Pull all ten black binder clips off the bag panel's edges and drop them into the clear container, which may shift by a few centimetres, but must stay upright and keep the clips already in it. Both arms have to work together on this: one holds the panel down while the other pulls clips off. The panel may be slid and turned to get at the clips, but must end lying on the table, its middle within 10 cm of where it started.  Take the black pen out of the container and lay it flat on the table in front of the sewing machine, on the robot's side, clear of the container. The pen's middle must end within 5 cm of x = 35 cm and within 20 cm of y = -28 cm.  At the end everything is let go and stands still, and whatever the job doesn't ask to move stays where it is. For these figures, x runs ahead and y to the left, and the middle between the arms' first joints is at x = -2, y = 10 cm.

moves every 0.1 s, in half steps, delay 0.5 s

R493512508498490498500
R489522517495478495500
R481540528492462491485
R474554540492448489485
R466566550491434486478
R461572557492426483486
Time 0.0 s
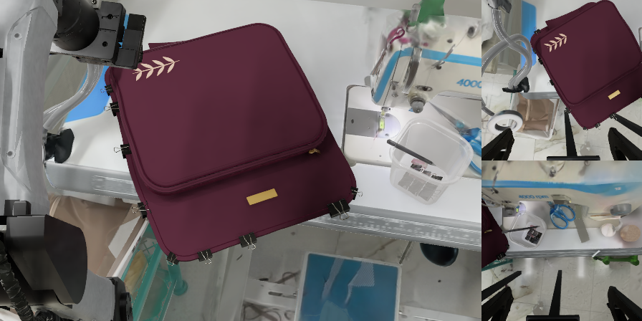C555 R603630358507588547598502482093 L458629383510587548598500481093

R456576562496416480479
R454580565497412478486
R451584568501408475479
R449586568505406474486
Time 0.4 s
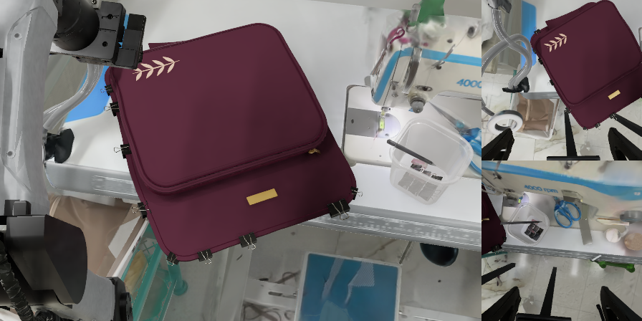C555 R599638362501590543600497502072 L458629383510587548598500481093

R447588566507406474480
R446588564509406476487
R445586561513410477488
R446586554514414481495
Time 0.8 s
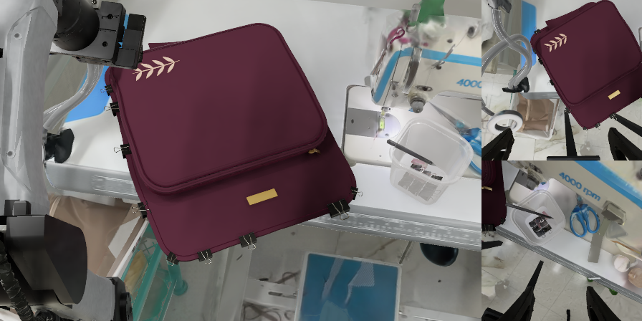C555 R592651371494593536590490542046 L458629383510587548598500481093

R446580546515420483500
R446574542516426487500
R449564531516438488500
R451556521513448493500
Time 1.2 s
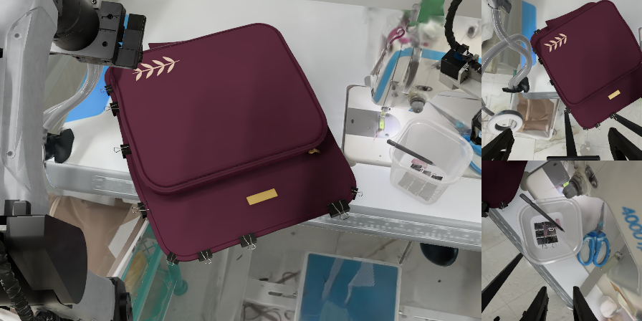C555 R584667379489594533560480577024 L458629383510587548598500481093

R466534513509466496500
R477518509506478499500
R489508504502488502500
R489508498498492502500
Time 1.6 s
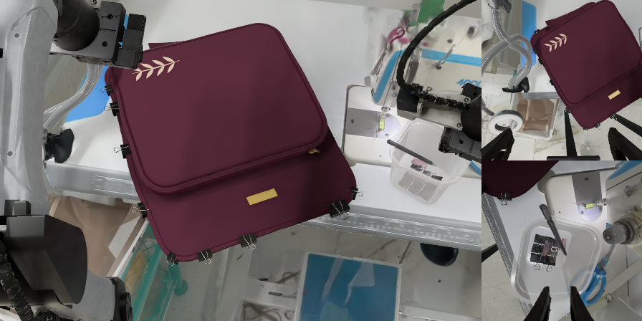C555 R576679384485593533528472592021 L458629383510587548598500481093

R491510494496494503500
R490512492496496503500
R490510492496496503500
R492510493
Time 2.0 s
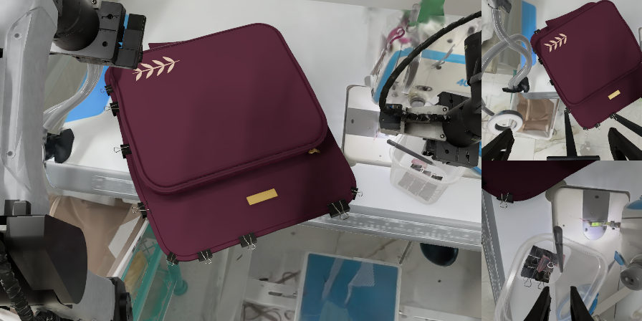C555 R573682387484592536515466593021 L458629383510587548598500481093

R495504497
R499502496
hold
hold
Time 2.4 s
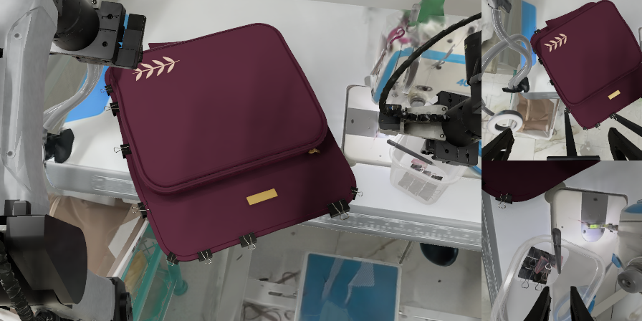C555 R572683386482592536513466593021 L458629383510587548598500481093

R499514504
R498526509
R497542517
R497550525
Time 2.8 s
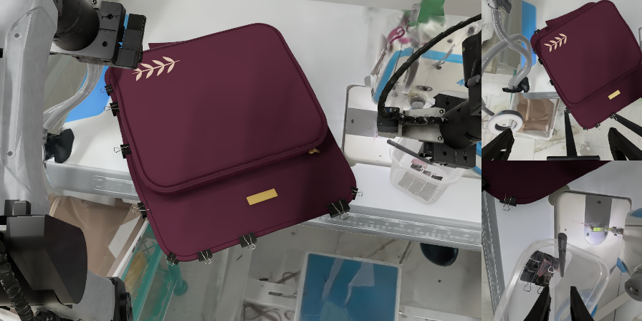C555 R572684386481592535513467594021 L458629383510587548598500481093

R498544529
R498538531504500499500
R499524527
R500520518
R501508514
R501500512
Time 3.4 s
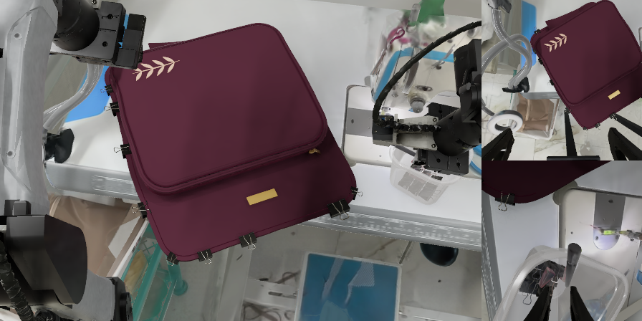C555 R571692388481593532512470595021 L458629383510587548598500481093

R502498508504500499479
R501498504502500500479
R503498504502500500493
R502500502500502500495
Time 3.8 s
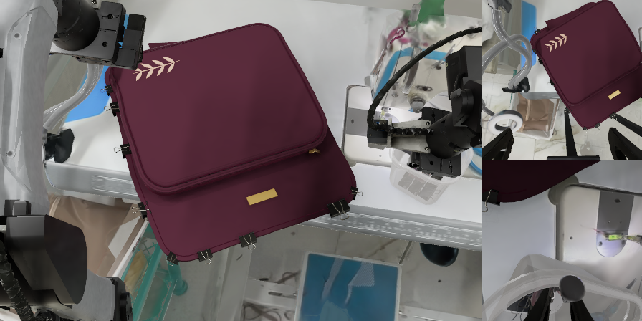C555 R571696390481593533512469594021 L458629383510587548598500481093

R502482500500502500495
R504464497500502500495
R500426490502504500495
R497386486504508499495
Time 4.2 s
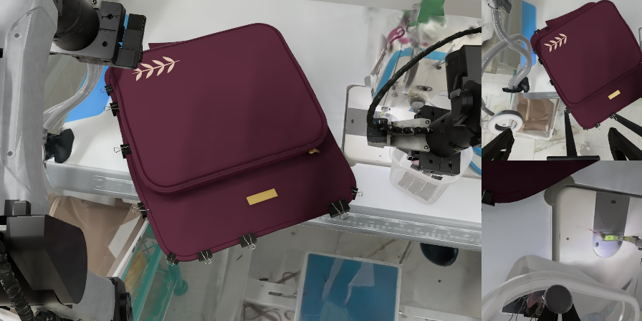C555 R571695391481592534511468594006 L458629383510587548598500481093

R499352486506514501495
R504342481504520501495
R526368468496526503495
R543398452488530502495
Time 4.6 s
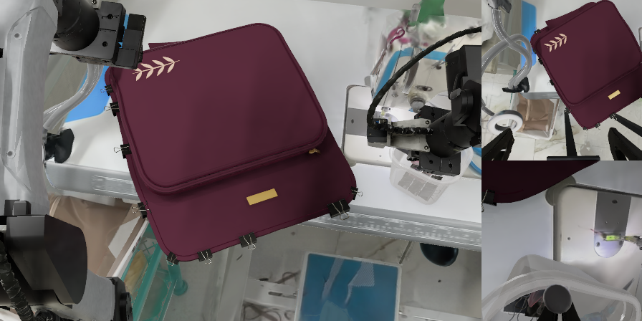C555 R570695389481593531511471595006 L458629383510587548598500481093

R572440444483534506495
R596464443483536508495
R615492443484536512495
R619510444487534515495
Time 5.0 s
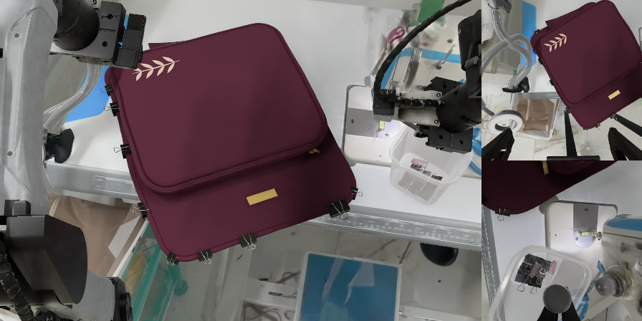C555 R569673389480591537516466593006 L458629383510587548598500481093

R620532448489528517495
R619554446488524519495
R611568454490520519495
R606578461490518519495
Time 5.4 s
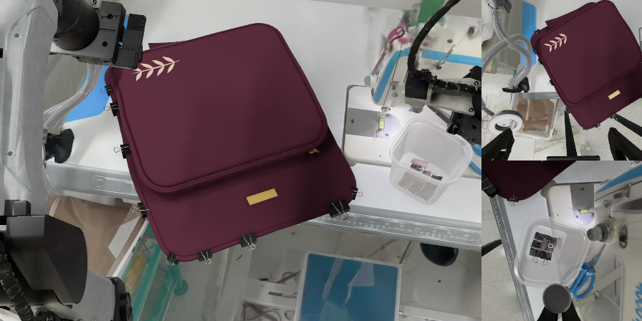C555 R583669382483594531534476591006 L458629383510587548598500481093

R588570471493512516495
R575556480499510513495
R543530493502504508495
R520508498
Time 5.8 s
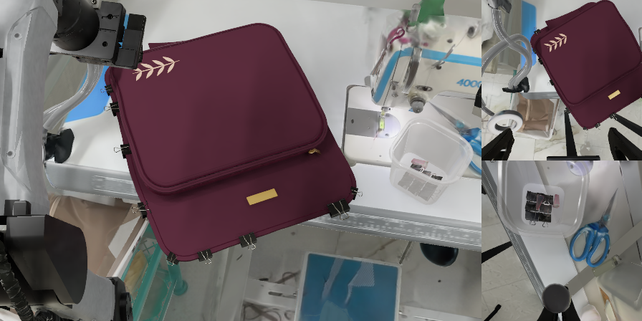C555 R605676374481594528553486584006 L458629383510587548598500481093

R505496503
R501492504
R501492504
R502492502
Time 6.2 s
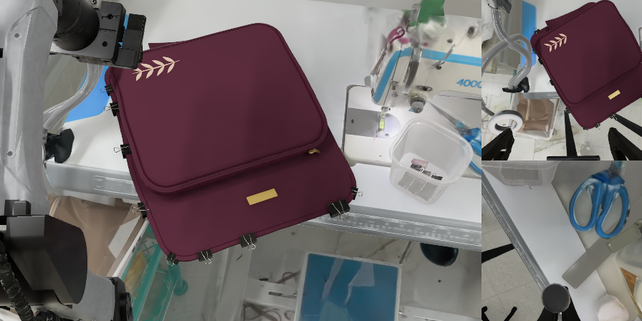C555 R619687369476594526561494579006 L458629383510587548598500481093

R502494502
R502494502
R502494502
R502494502
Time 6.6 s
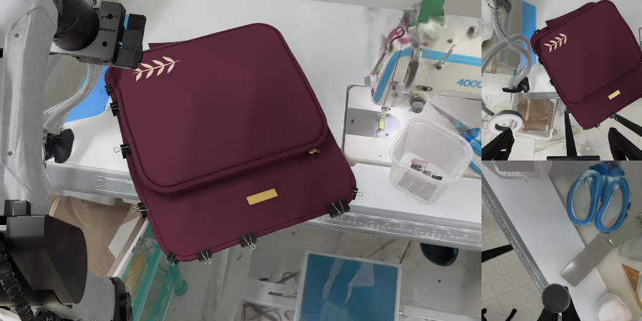C555 R620688369475593526560493580006 L458629383510587548598500481093

hold
hold
hold
hold
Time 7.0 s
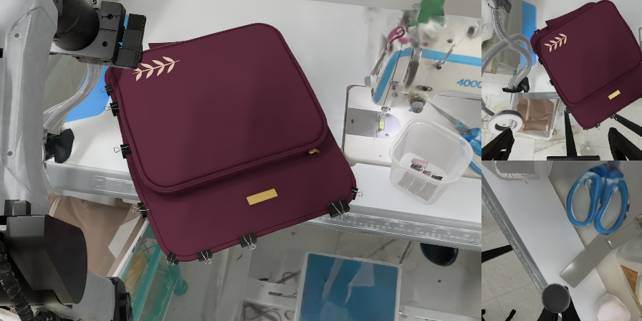C555 R620687370475593527560493580006 L458629383510587548598500481093

hold
hold
hold
R500512500500500498505 L508512507498502500495
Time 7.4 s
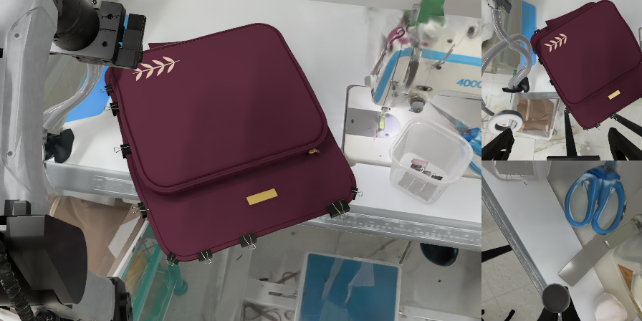C555 R620686370475593527560493580006 L458629383510587548598500481093

R498522500 L513524514498506500495
R500532500 L524546528496510501490
R500542498 L529558539496512501490
R496542501 L537568551496516501490
R491540506 L539574559498516502490
R484538512 L544582564498520502490
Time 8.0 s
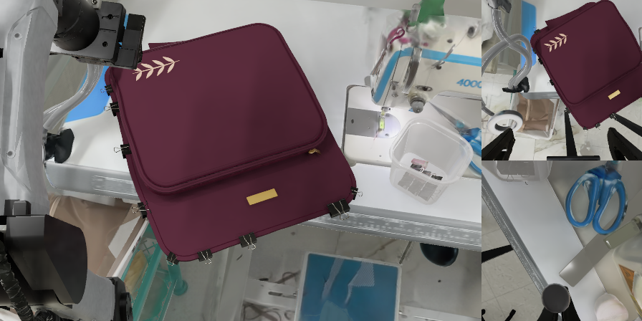C555 R620687370476593527560492580006 L459631383510588547598500480089

R481538514 L549584567498522502490
R481544514 L550586573501522504490
R482550514 L553588575500524502490
R484554512 L552590573500524502490
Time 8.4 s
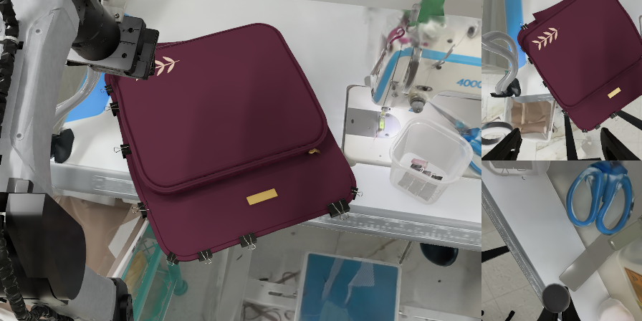C555 R619691370475593527560492580006 L464642388513590541596499472074

R486564509 L552590571500524502490
R489568504 L553586567500524502490
R494570499496504501500 L552582563500524502490
R499556494496506499500 L549574557500522502490
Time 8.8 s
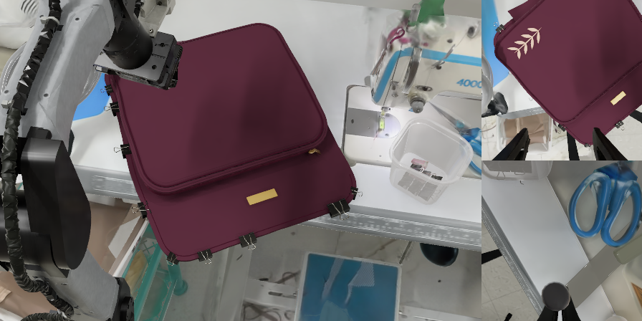C555 R616695372475593527558492581006 L472657397516593534592498462059

R502542491496506499500 L544568552500520500490
R502530489494506499514 L538550545502518500490
R501526487494504499508 L533534542504516499490
R501520487494504499507 L525512533505510497490
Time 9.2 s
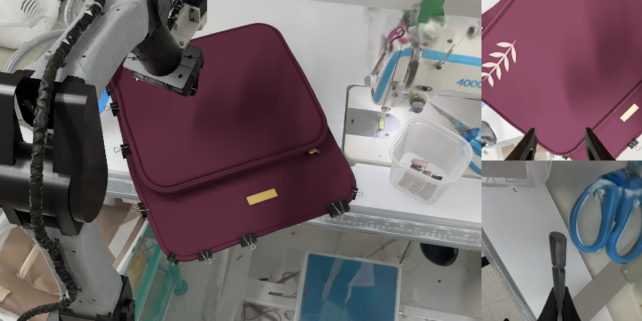C555 R613700376474592529557491581006 L479672406517594529588499452045

R502514489495504497500 L518498525507508496490
R502492491495504497500 L512494516505504497490
R505472493495504497500 L509494512504504497490
R493442477498506502500 L510494508503504495491
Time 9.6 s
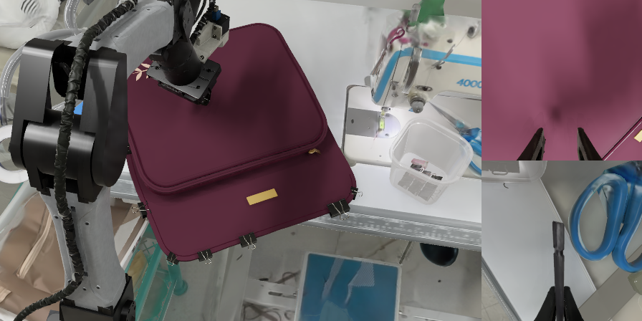C555 R613704376474592529558491581017 L484684411517595524584499445030

R484412464504508507500 L508494509502504498493
R459400451508514509510 L508496507502504498495
R434406440509520512510 L505498505500502498495
R398436432503526516513 L504504499
